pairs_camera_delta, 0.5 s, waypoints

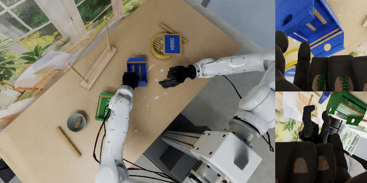R 157 -53 995, -53 56 64, 83 17 54, 52, tips -19 -123 181, -11 -196 186, 3 -140 115, 13 -136 104, 23 -130 90. L -8 -62 1024, 33 17 93, -7 -98 20, 21, tips -24 136 181, -23 178 184, -9 137 114, 2 136 103, 13 133 91. Camera 1130, 1 -20 -98

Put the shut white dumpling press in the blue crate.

R: position x=+64 y=-26 z=+74 rotation rx=-7.1 ry=+22.7 rz=-9.0 grip=-6 thumb thumb_x=+3 thumb_y=-3 thumb_z=+0 index index_x=+3 index_y=+4 index_z=-1 ring ring_x=+0 ring_y=+0 ring_z=+0 little little_x=+0 little_y=+0 little_z=+0 | L: position x=+2 y=+0 z=-3 rotation rx=+0.1 ry=+0.2 rz=+0.2 grip=+3 thumb thumb_x=+1 thumb_y=+1 thumb_z=+0 index index_x=+0 index_y=-1 index_z=+0
